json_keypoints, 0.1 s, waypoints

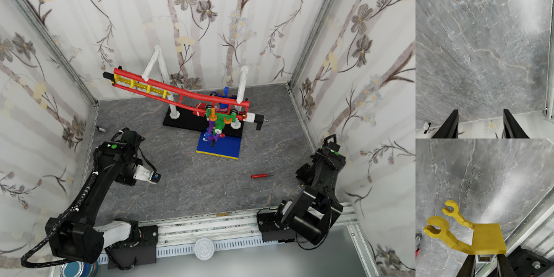R 118 -412 78, -2 0 -100, -86 -52 2, 23. L 202 274 155, 6 15 -99, -94 33 -1, 48. Camera -129 -4 961, 50 -3 -86, -10 -99 -2
{"right": {"points": [120.6, -411.7, 198.3, 136.8, -400.6, 78.0, 100.1, -422.8, 78.7]}, "left": {"points": [193.9, 256.6, 273.5, 169.7, 285.5, 154.7, 233.8, 262.9, 155.5]}}

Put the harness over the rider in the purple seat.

{"right": {"points": [119.6, -412.1, 202.7, 130.4, -406.8, 82.6, 107.9, -420.3, 82.9]}, "left": {"points": [193.8, 256.9, 273.9, 169.5, 285.7, 155.0, 233.5, 263.2, 155.8]}}
